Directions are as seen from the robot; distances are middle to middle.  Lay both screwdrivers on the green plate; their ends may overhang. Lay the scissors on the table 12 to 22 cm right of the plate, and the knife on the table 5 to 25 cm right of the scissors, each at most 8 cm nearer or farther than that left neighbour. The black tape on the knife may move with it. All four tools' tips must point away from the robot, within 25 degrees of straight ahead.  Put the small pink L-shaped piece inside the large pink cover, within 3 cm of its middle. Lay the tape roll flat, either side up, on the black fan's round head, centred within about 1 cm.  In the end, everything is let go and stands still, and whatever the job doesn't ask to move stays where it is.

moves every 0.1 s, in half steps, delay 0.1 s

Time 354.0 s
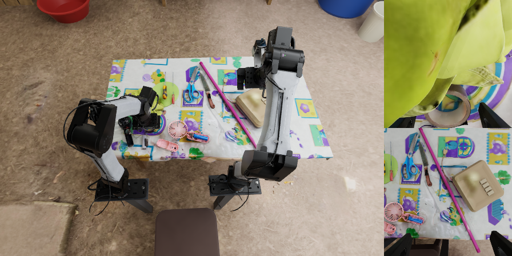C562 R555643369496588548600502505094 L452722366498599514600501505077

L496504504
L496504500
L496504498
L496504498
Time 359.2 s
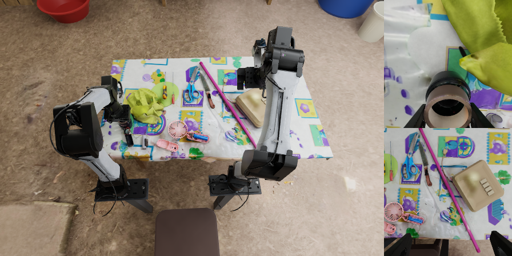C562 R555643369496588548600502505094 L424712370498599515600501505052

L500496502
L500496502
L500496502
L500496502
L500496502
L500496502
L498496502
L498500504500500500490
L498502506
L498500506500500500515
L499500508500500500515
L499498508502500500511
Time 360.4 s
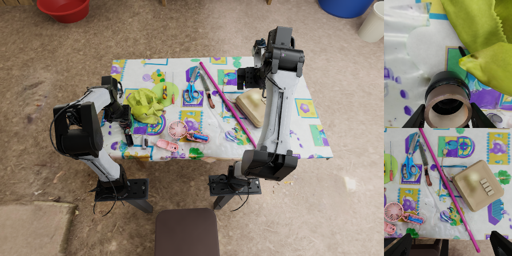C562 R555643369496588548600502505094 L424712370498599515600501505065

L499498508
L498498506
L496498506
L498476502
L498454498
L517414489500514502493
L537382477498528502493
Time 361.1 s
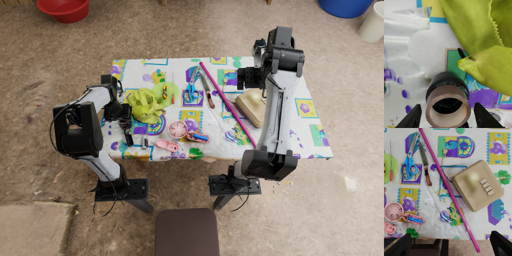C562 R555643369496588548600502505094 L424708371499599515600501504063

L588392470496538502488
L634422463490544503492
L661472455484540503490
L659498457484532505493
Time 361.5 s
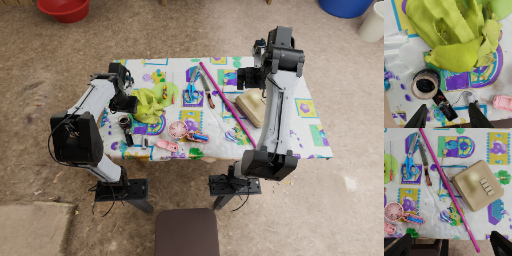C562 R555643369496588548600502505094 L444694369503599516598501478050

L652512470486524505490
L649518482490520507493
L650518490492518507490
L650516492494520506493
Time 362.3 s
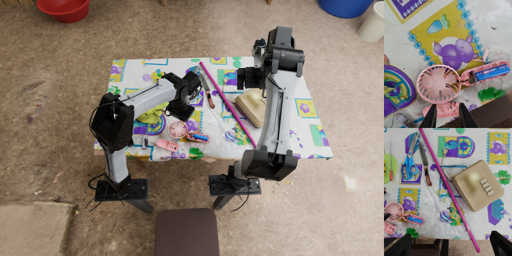C562 R555643369496588548600502505094 L500700364506600507583499445026

L604560491495524508494
L574572495495524510500
L536564498495518508500
L520552503498514504500
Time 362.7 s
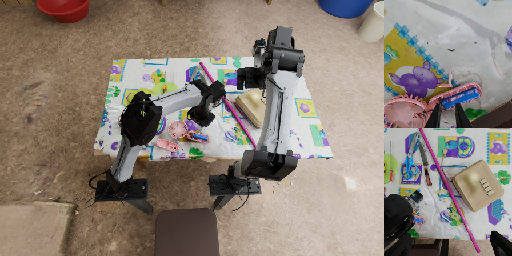C562 R555643369496588548600502505094 L515711362502600503575500434020

L508528503500508502500
L504514504
L500512500
L498512500
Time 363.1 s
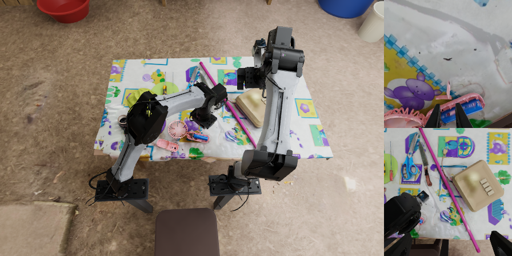C562 R555643369496588548600502505094 L516713363503600504573500432020

L498512498
L496512498
L498512498
L496512498
L496512498
L496512498
L496512498
L496512498
L498510498
L498508498
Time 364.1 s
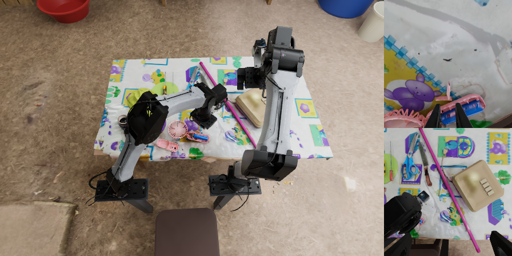C562 R555643369496588548600502505094 L516714363502600503573500432020

hold
hold
hold
L502514500502502500500
L504530500502504500500
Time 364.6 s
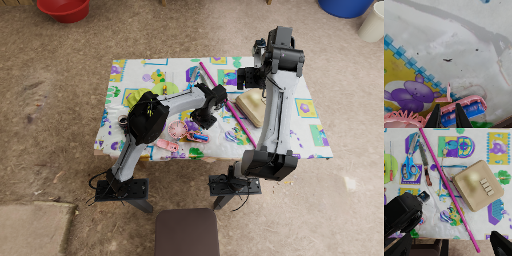C562 R555643369496588548600502505094 L516714363502600503573500432020

L502538500
L500540498
L502532498
L502526500
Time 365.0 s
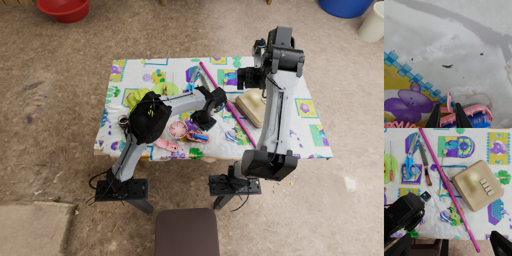C562 R555643369496588548600502505094 L516719363502600503572500431020

L502516500
L500512498
L500508496
L498506496
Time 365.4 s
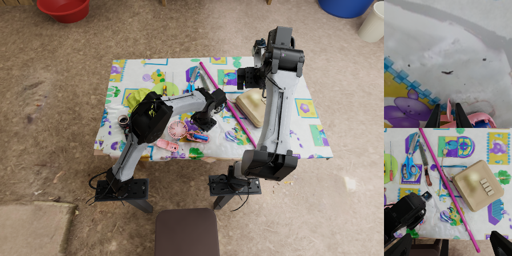C562 R555643369496588548600502505094 L517721363503600504572500431020

L496508494
L496508494
L496508494
L496506494
L496506494
L498504494
L498504496
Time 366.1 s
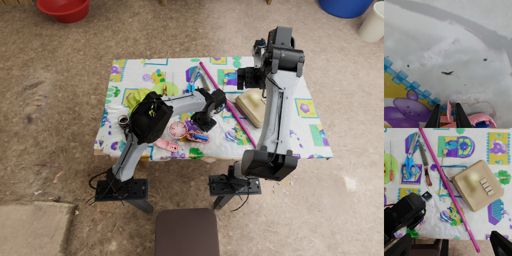C562 R555643369496588548600502505094 L517721363503600503572500431020

L498504496
L498504496
L498504496
L498504496
L498504496
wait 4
L500500502500500500495
L500500500500500500495
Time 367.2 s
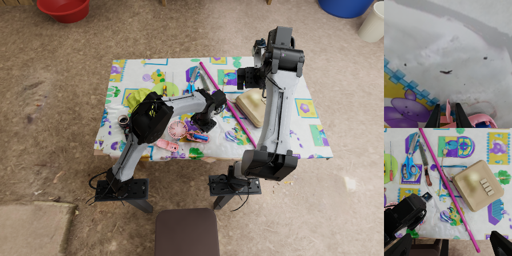C562 R555643369496588548600502505094 L516722363502600504572501430018

L500500500500500500491
L500498500500500500492
L500498500500500500494
L500498500500500500495
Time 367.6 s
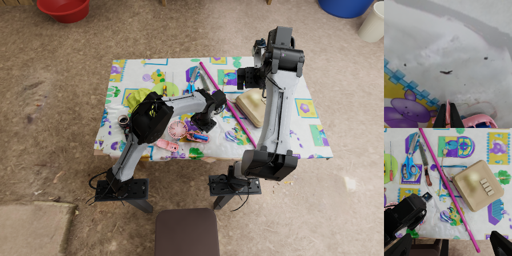C562 R555643369496588548600502505094 L516722363502600504572501430005

L500498500500500500495
hold
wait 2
L500474500498500500505
L500450500
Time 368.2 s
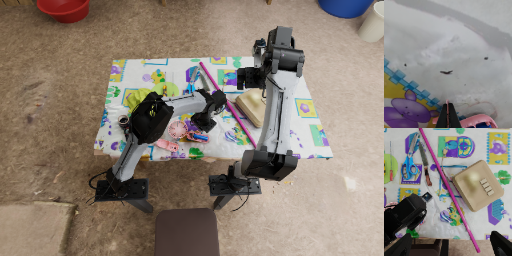C562 R555643369496588548600502505094 L516722363502600504572501430003

L500398500500504500500
L500354500500510498500
L448362473500532498500
L392384443500554498500
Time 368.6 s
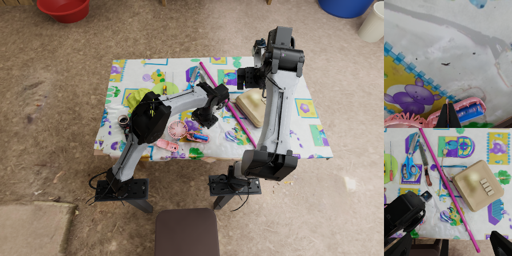C562 R555643369496588548600502505094 L517709364502600504568501427003

L342434412498560500500
L334472417500556498500
L351512434502554494500
L374532444503558490500
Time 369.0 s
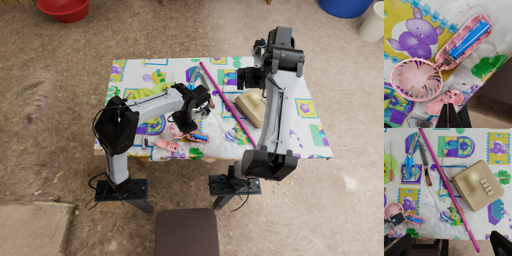C562 R555643369496588548600502505094 L488704347497600499546501411003

L422552469505558486500
L459562489507556483500
L499556508509542483500
L515548517511526483500
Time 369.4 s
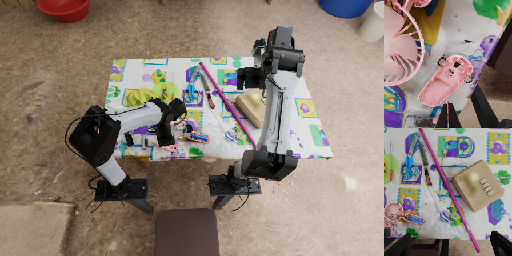C562 R555643369496588548600502505094 L474715339497600497522498403003

L524524522509512483500
L519510517507506487500
L515498513503502490500
L511496507501500492500
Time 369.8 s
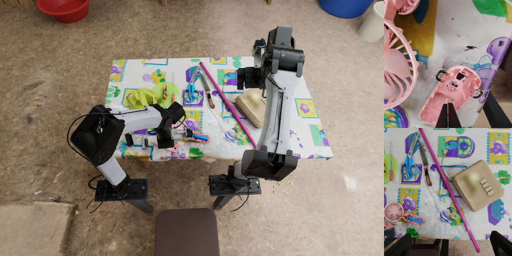C562 R555643369496588548600502505094 L475718342501600501516501401003

L506496504499500492500
L506496502500498494500
L506496502500498494500
L504496502500498494500
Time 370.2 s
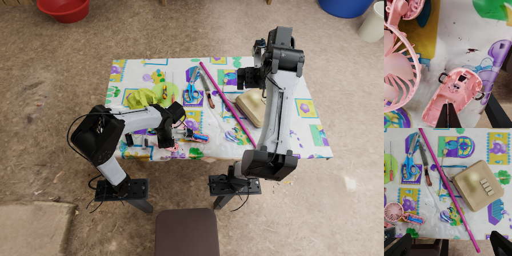C562 R555643369496588548600502505094 L476719342502600502516502401003

L504496502500498494500
L504496500500498494500
L504496500500498494500
L504496500500498494500
L504496502500498494500
L504496502500498494500
L504496502
L502496500
L502494500
L502494500
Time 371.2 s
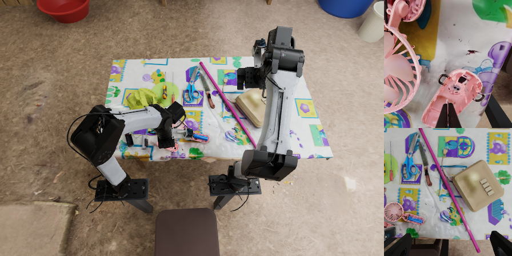C562 R555643369496588548600502505094 L476719342502600502516501401003

L502494502
L502494502
L502500502500498496490
L502508502
L502510502
L502510502
